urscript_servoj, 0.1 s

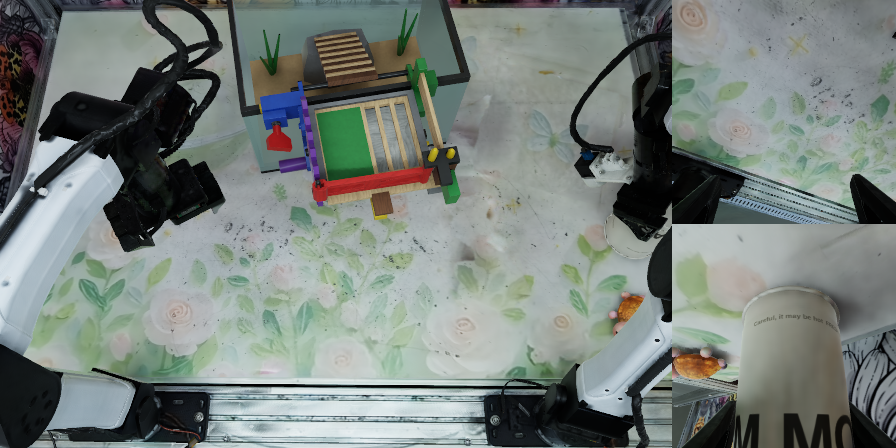R joints -16 115 88 -77 27 -63, 294 -467 82, -32 -38 -87, 77 -64 0, 74. L joints -16 89 80 -82 2 -46, 251 230 158, -3 -3 -100, 50 -86 1, 93. Camera -1 3 844, 34 2 -94, 1 -100 -2
servoj([-0.2771, 2.0066, 1.5444, -1.3501, 0.4738, -1.0961]) # right
rq_move(55) # right
servoj([-0.2730, 1.5492, 1.3943, -1.4340, 0.0340, -0.8004]) # left
rq_move(3) # left

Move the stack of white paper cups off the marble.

servoj([-0.2780, 1.9941, 1.6045, -1.4127, 0.4743, -1.0969]) # right
rq_move(58) # right
rq_move(1) # left
